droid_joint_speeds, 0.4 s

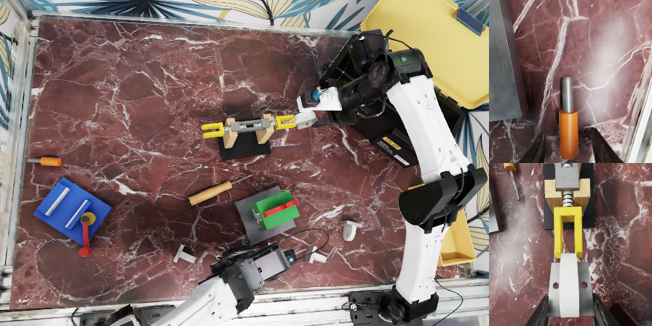R joints 14 139 139 -86 -26 -83, 450 -118 117, -7 44 -90, 99 13 -1, 40. L joints -65 85 39 -25 2 10, 111 42 20, 8 -31 -95, -97 -23 0, 44. Camera 153 197 857, 23 -18 -96, -4 -98 17

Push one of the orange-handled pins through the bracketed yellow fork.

[0.01, -0.01, 0.01, -0.01, 0.01, 0.00, 1.00, 0.00, 0.00, 0.00, 0.00, 0.00, 0.00, 0.59]
